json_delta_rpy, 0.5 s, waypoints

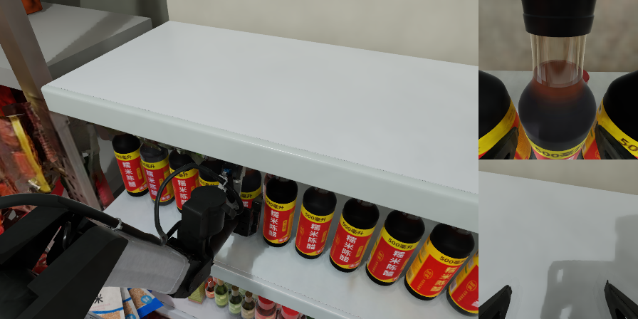R 274 -275 419, 85 -1 -52, 0 -100 2, 92. L 350 111 137, 95 -24 -21, -25 -97 1, 75. Camera -132 39 638, 76 12 -64, 16 -99 0

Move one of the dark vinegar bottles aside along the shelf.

{"right": {"position": {"x": 0.0, "y": 0.0, "z": 0.2}}, "left": {"position": {"x": 19.5, "y": -5.7, "z": -8.1}, "rotation": {"roll": 0.4, "pitch": 0.1, "yaw": 0.0}, "grip": 0.80}}
